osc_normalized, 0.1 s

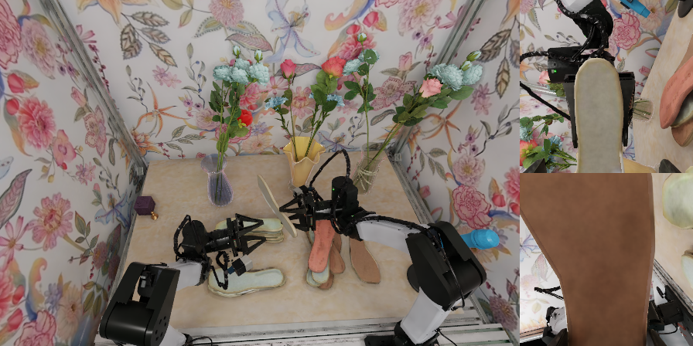R 330 -2 203, -2 99 -10, -23 -11 -97, 50. L 280 74 202, 15 -99 3, -19 -6 -98, 73. Camera -80 79 883, 65 -2 -76, -5 -100 -2

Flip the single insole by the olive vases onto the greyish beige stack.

[0.000, 0.000, 0.000, 0.000, 0.000, 0.000, 0.24, 0.023, -0.073, 0.014, 0.001, 0.002, -0.010, -0.57]
